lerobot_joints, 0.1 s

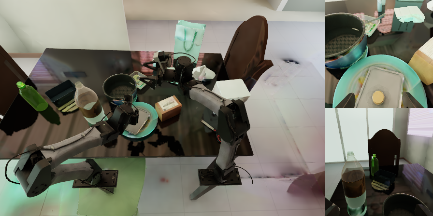R joints 30 105 85 24 -52 3, 386 63 356, 15 99 5, 99 -15 -1, 92. L joints -44 63 38 -8 -27 -17, 297 136 173, 85 -18 -50, -21 -98 -1, 60. Camera -193 4 897, 57 -3 -82, -2 -100 2
{"right_j1.pos": 29.6, "right_j2.pos": 105.1, "right_j3.pos": 85.3, "right_j4.pos": 24.2, "right_j5.pos": -52.1, "right_j6.pos": 3.0, "right_grip.pos": 100, "left_j1.pos": -44.2, "left_j2.pos": 63.3, "left_j3.pos": 37.8, "left_j4.pos": -8.4, "left_j5.pos": -27.0, "left_j6.pos": -17.5, "left_grip.pos": 65}

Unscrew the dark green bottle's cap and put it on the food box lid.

{"done": true}
